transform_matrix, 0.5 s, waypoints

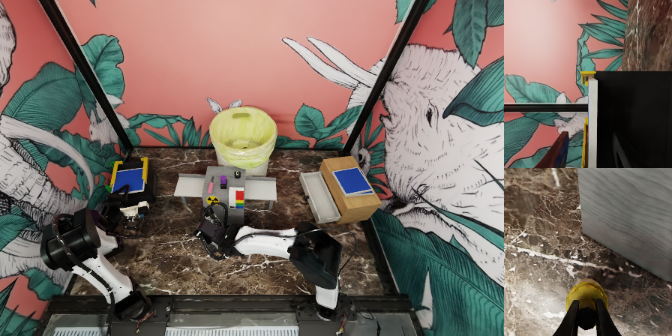R 230 70 70, 50 25 -83, 48 -88 2, 17. L 382 423 141, 99 -16 0, 0 0 -100, 43. Camera -122 -35 904, 63 -3 -77, -1 -100 3
right matrix: 0.727 0.476 0.495 0.230 0.406 -0.879 0.249 0.070 0.554 0.020 -0.832 0.070; gripper: 0.017
left matrix: -0.159 -0.005 0.987 0.382 -0.987 0.001 -0.159 0.423 0.000 -1.000 -0.005 0.141; gripper: 0.043

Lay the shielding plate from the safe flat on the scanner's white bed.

right matrix: 0.734 0.468 0.492 0.228 0.407 -0.883 0.232 0.066 0.543 0.030 -0.839 0.070; gripper: 0.042
left matrix: -0.169 0.003 0.986 0.376 -0.986 0.009 -0.169 0.420 -0.009 -1.000 0.001 0.142; gripper: 0.000
